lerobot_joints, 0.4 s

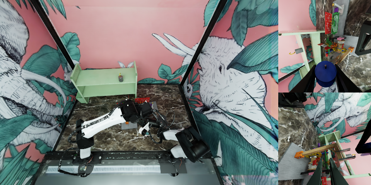R joints 27 82 15 69 -50 -68, 219 -44 176, 22 97 0, 35 -8 93, 15. L joints -69 111 123 -87 -47 20, 257 -15 286, 72 10 -68, -68 -8 -73, 43. Camera -106 -46 891, 63 -2 -77, -1 -100 2
{"right_j1.pos": 27.4, "right_j2.pos": 81.5, "right_j3.pos": 14.5, "right_j4.pos": 68.5, "right_j5.pos": -49.8, "right_j6.pos": -67.9, "right_grip.pos": 16, "left_j1.pos": -69.0, "left_j2.pos": 111.1, "left_j3.pos": 122.6, "left_j4.pos": -86.9, "left_j5.pos": -46.5, "left_j6.pos": 20.4, "left_grip.pos": 47}

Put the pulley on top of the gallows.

{"right_j1.pos": 27.4, "right_j2.pos": 81.5, "right_j3.pos": 14.5, "right_j4.pos": 68.5, "right_j5.pos": -49.8, "right_j6.pos": -67.9, "right_grip.pos": 16, "left_j1.pos": -66.1, "left_j2.pos": 108.7, "left_j3.pos": 119.1, "left_j4.pos": -81.9, "left_j5.pos": -42.4, "left_j6.pos": 25.9, "left_grip.pos": 0}
